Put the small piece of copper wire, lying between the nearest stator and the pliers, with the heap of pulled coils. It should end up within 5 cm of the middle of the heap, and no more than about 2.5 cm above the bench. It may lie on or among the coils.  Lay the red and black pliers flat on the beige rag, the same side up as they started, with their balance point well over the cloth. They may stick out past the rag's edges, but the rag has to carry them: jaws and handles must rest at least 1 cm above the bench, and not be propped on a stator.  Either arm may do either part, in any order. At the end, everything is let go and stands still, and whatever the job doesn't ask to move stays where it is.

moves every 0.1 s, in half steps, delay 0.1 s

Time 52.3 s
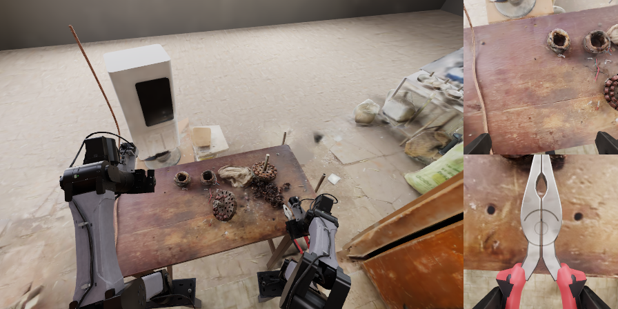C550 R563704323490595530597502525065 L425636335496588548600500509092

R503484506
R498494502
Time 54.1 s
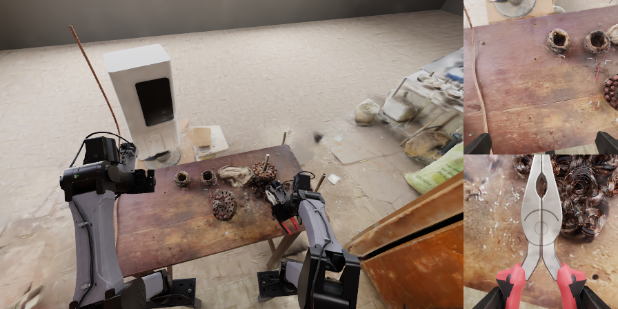C550 R547695338481594529589504545065 L425636335496588548600500509092

R458498576501492492490
R456502576503490492490
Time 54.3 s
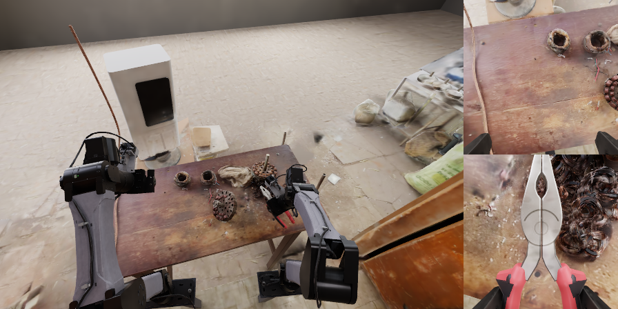C550 R542693343479594528587504550065 L425636335496588548600500509092

R455506578503490492490
R453506577503488492490
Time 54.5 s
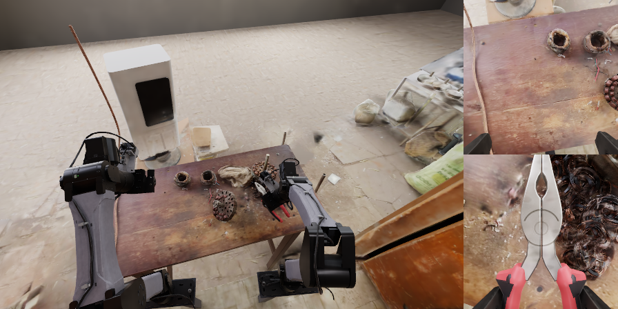C550 R538693348478594526584504554065 L425636335496588548600500509092

R453508579503486492490
R451510579505486492490
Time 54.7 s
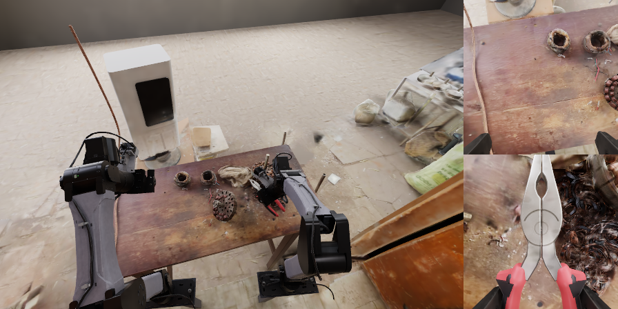C550 R533692354477594525581504559065 L425636335496588548600500509092

R451514577503486492490
R450516575503484492490
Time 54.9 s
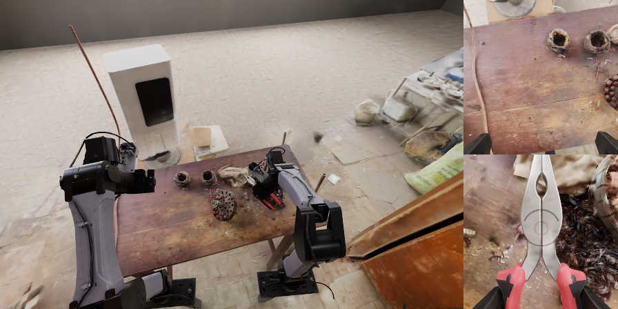C550 R528692360475594525578504563065 L425636335496588548600500509092

R448518575503482492490
R448518569501482492490
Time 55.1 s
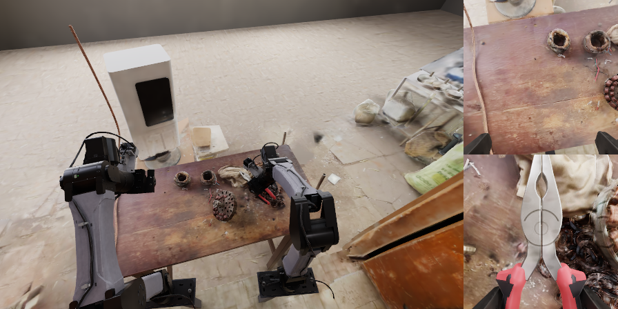C550 R523692366474593524575504566065 L425636335496588548600500509092

R447520565501480492490
R447522561497480492490
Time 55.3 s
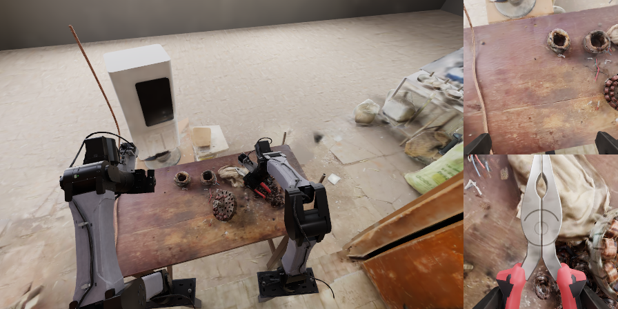C550 R519692373473593525571502570065 L425636335496588548600500509092

R446524557497478492490
R444526554495478491490
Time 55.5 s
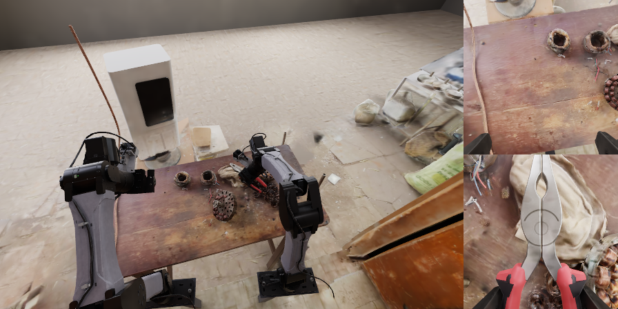C550 R514691379472593524568501574065 L425636335496588548600500509092

R444530552495476493490
R447532547493476493490
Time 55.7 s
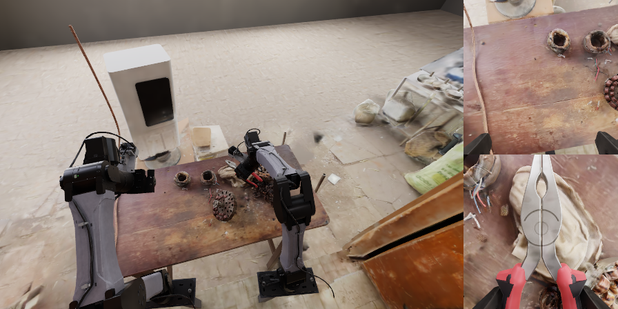C550 R509691385471593524563500577065 L425636335496588548600500509092

R452542539493478493490
R457548530490482495490
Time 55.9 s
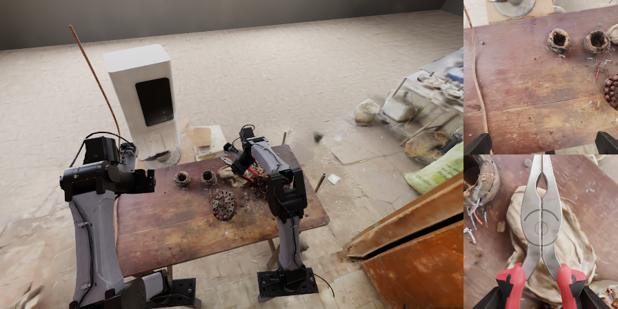C550 R505692390471593523559499581065 L425636335496588548600500509092

R464552518490486495490
R473556507490490495490
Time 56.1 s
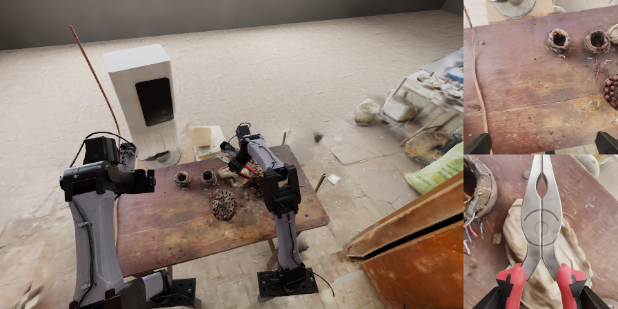C550 R501694394470593522556499583065 L425636335496588548600500509092

R482558498490494495490
R486556497492496497490
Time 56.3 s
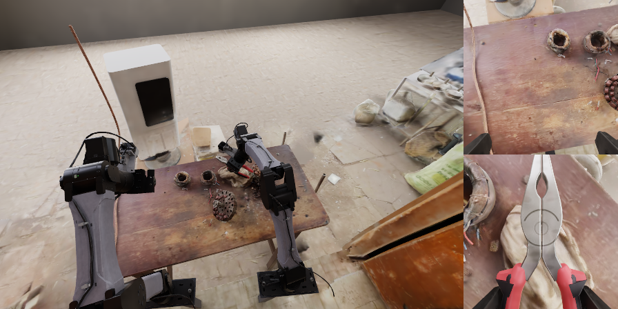C550 R500696395470593520554499584065 L425636335496588548600500509092

R488552499494498497490
R488546501
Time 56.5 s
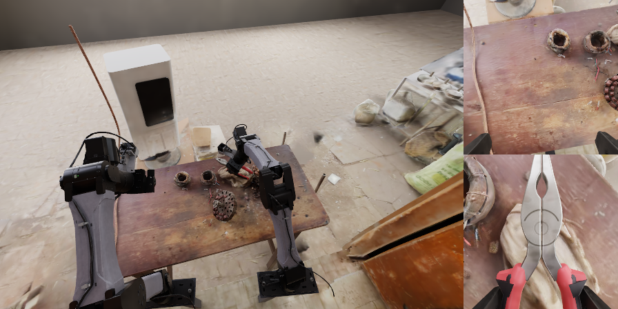C550 R499699395471594518553500585065 L425636335496588548600500509092

R488544503
R487546505
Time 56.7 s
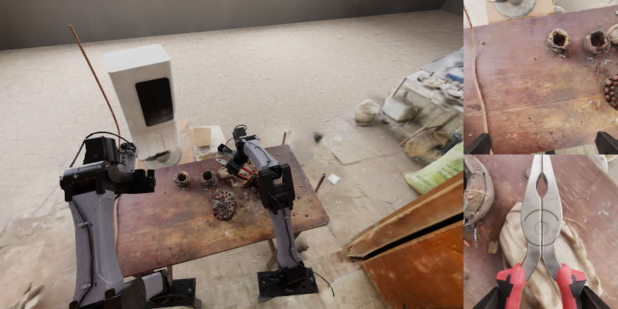C550 R499700395471594518553501585065 L425636335496588548600500509092

R487550507
R487552505
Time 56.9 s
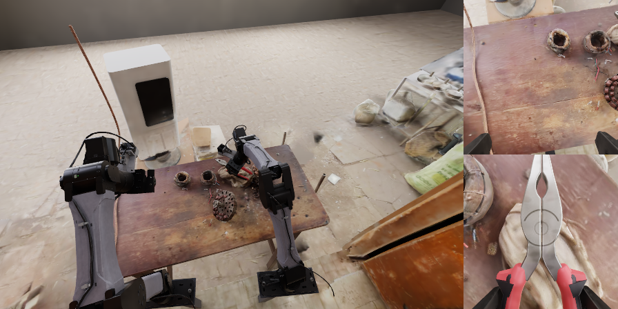C550 R499700395471594518553501585065 L425636335496588548600500509092

R488546503
R488542501
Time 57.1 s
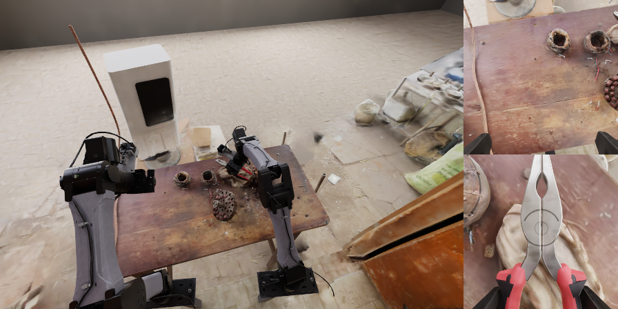C550 R499702396471594518553501585065 L425636335496588548600500509092

R490538499
R490538499
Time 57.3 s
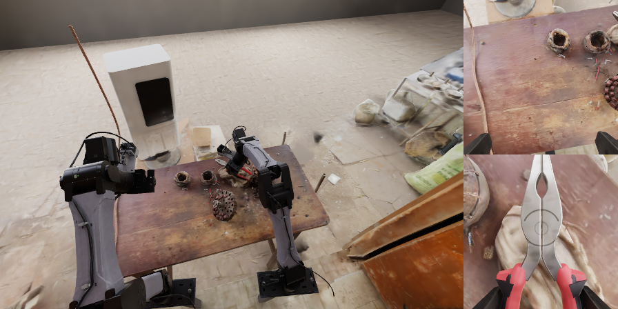C550 R499702396471594518553500585065 L425636335496588548600500509092

R492538497
R492540497
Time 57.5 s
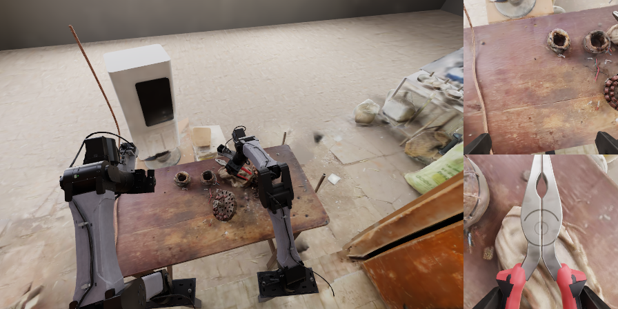C550 R498702396470594518553500585065 L425636335496588548600500509092

R492536497
R496528496
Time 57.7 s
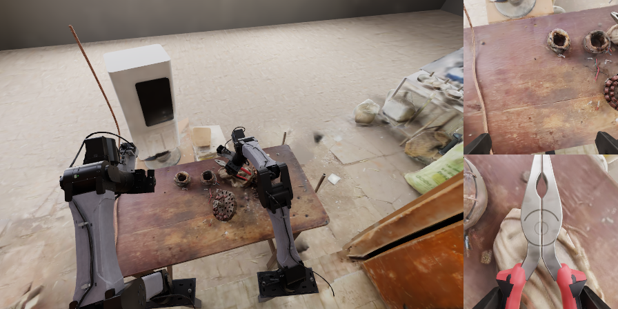C550 R498704396470594518553500585065 L425636335496588548600500509092

R500514496
R504502498
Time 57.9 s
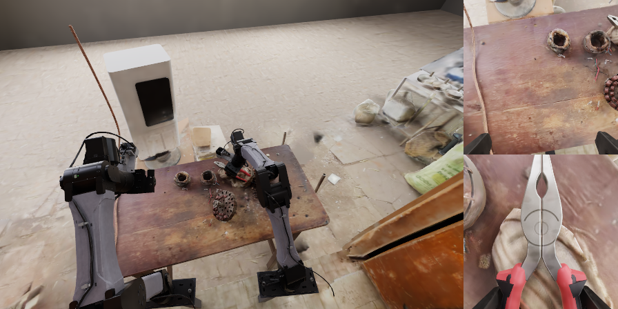C550 R497707396471594517552501585065 L425636335496588548600500509092

R504498500
R504496500
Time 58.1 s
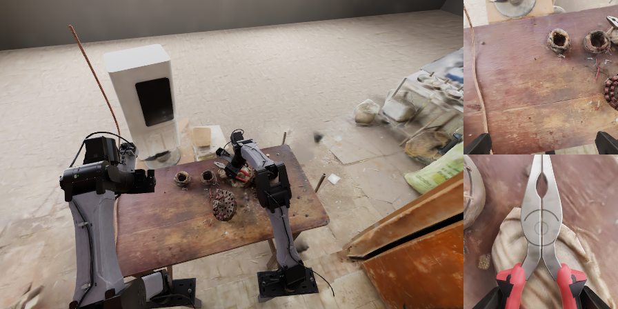C550 R497707396471594516552501585065 L425636335496588548600500509092

R504496500
R504496500
R504496500
R504496500
R504496500
R504496500
R504498500
R502496500
R502496500
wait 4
R502498500500500500515
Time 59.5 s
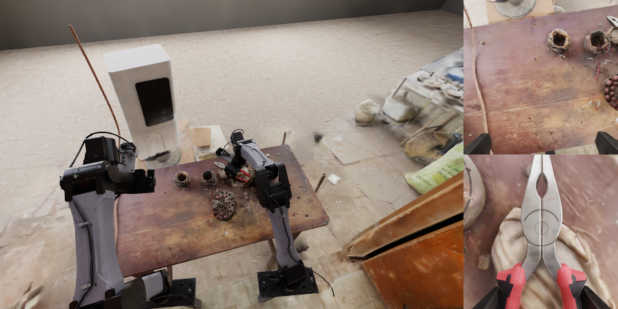C550 R497707396471594517552501585065 L425636335496588548600500509092

R502498500500500500515
R502498498500500500514
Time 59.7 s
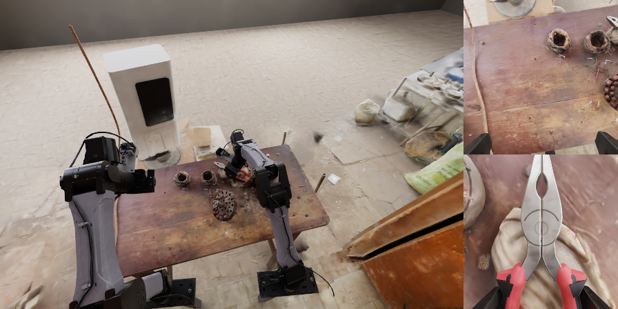C550 R497707396471594517552501585072 L425636335496588548600500509092

R500498498
hold
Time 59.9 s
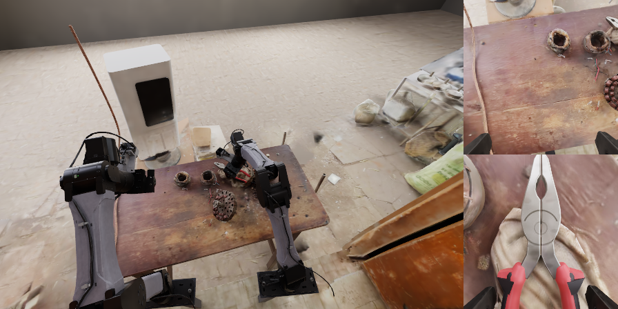C550 R497707396471594517552501585079 L425636335496588548600500509092

hold
R502482496
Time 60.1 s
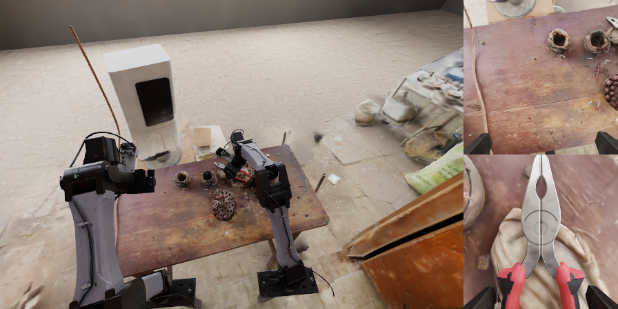C550 R497707396471594517552501585079 L425636335496588548600500509092

R504468496
R507434491
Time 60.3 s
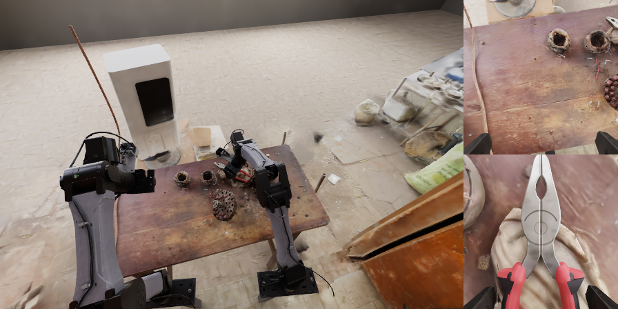C550 R497707396471594517552501585079 L425636335496588548600500509092

R511402489
R521378472510500503513
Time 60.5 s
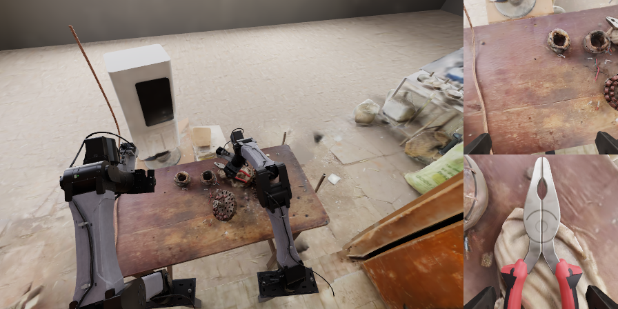C550 R497704395471594517552501585079 L425636335496588548600500509092

R531370453515500506513
R539390440515500506507
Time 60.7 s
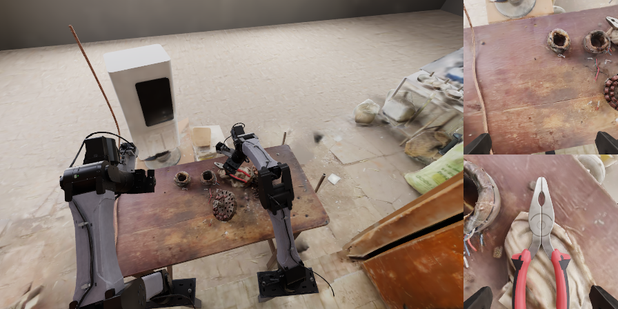C550 R497693394469593520552498585088 L425636335496588548600500509092

R540414448515500506500
R530456467510498503500
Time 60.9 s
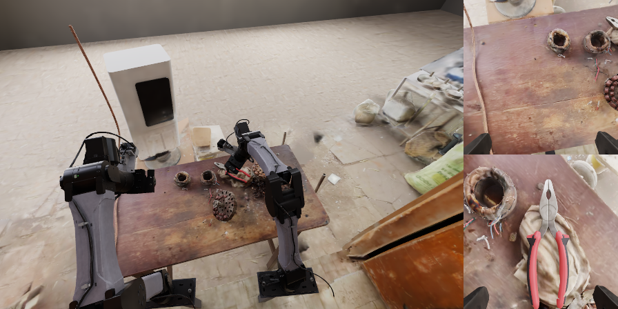C550 R500682388468591525553495585091 L425636335496588548600500509092

R520482482506498503500
R510500497
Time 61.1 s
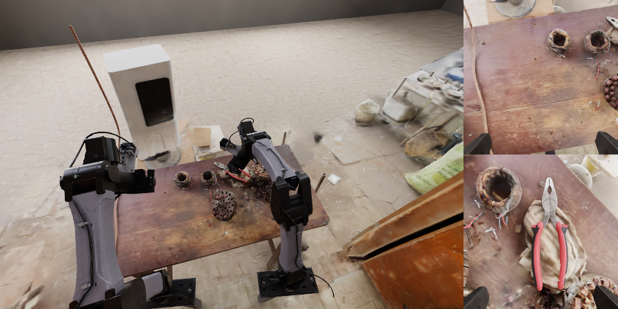C550 R503677385468590528553493584092 L425636335496588548600500509092

R506508501
R504504504
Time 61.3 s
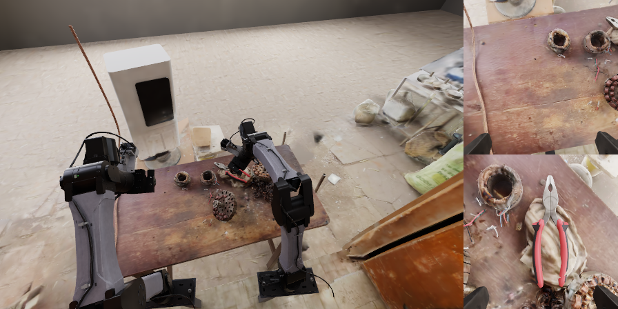C550 R503677384468591528553493584092 L425636335496588548600500509092

R503502506
R503500506
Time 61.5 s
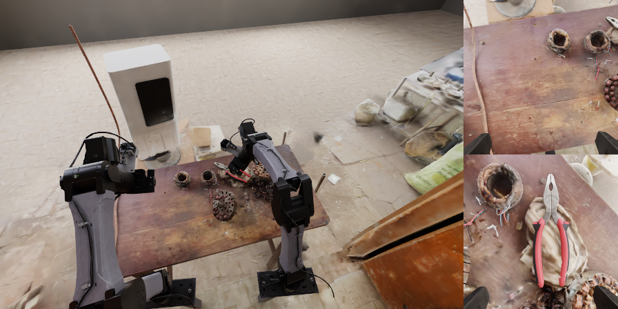C550 R503677384468591527553494584092 L425636335496588548600500509092

R503500506
R502502504
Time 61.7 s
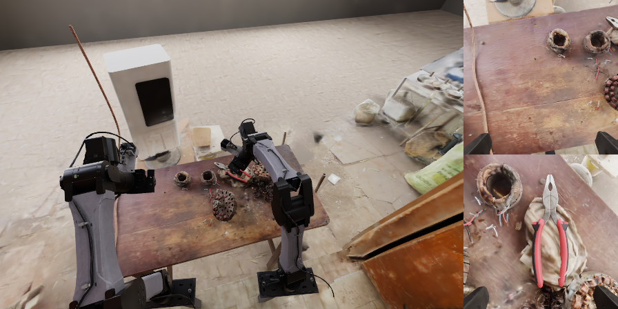C550 R504677384468590528553493584092 L425636335496588548600500509092

hold
R496498502
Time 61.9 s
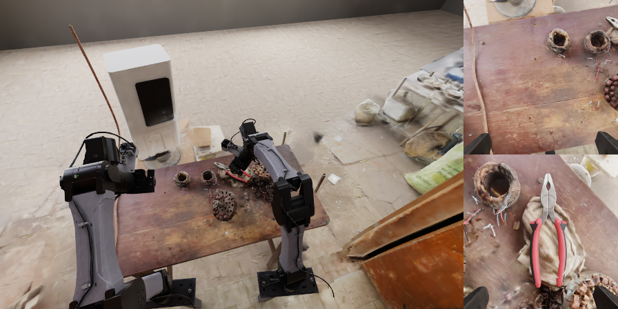C550 R504678385468590528553493584092 L425636335496588548600500509092

R496496500
R498496500
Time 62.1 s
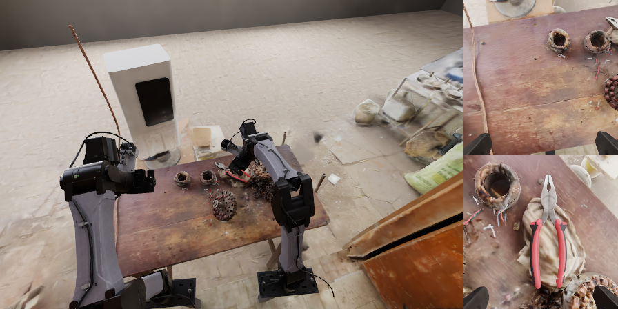C550 R504678385467590528553493585092 L425636335496588548600500509092

hold
hold
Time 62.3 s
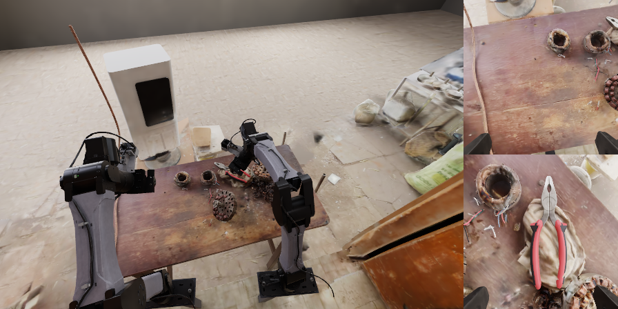C550 R504678385466590528552493585092 L425636335496588548600500509092

hold
hold
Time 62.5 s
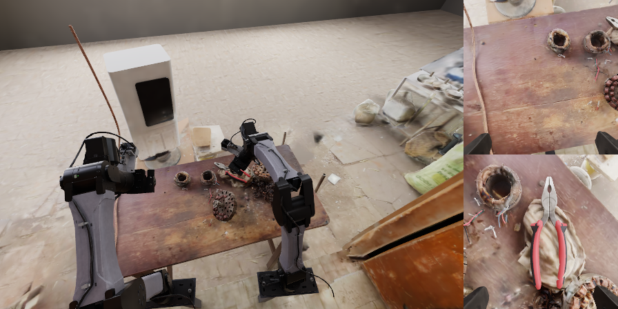C550 R504678385466590528552493585092 L425636335496588548600500509092

hold
hold
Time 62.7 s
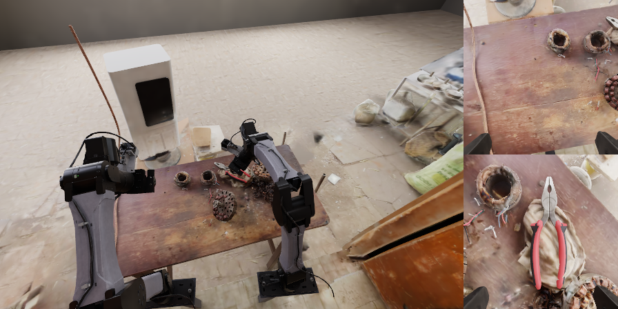C550 R504678385466590528552493585092 L425636335496588548600500509092

hold
hold
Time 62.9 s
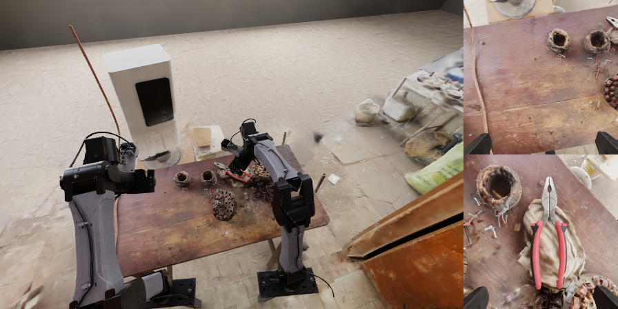C550 R504678385466590528552493585092 L425636335496588548600500509092

hold
hold
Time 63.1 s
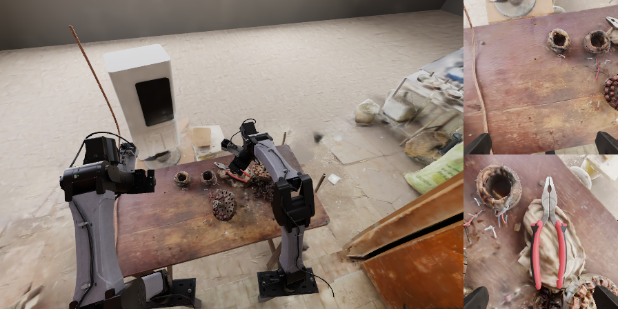C550 R504678385466590528552493585092 L425636335496588548600500509092

hold
hold
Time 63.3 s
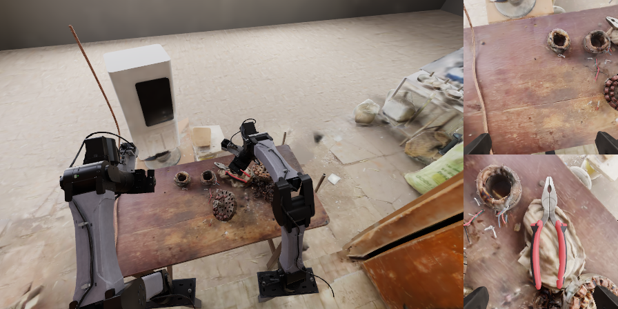C550 R504678385466590528552493585092 L425636335496588548600500509092

hold
hold
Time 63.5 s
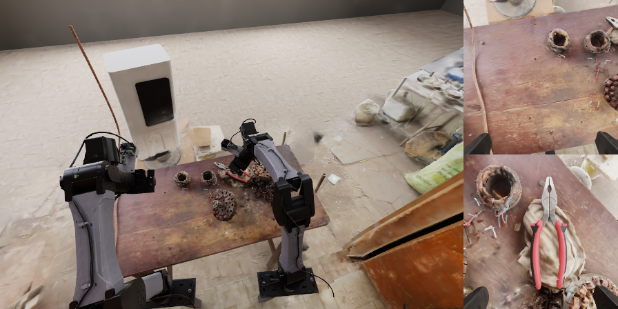C550 R504678385466590528552493585092 L425636335496588548600500509092

done
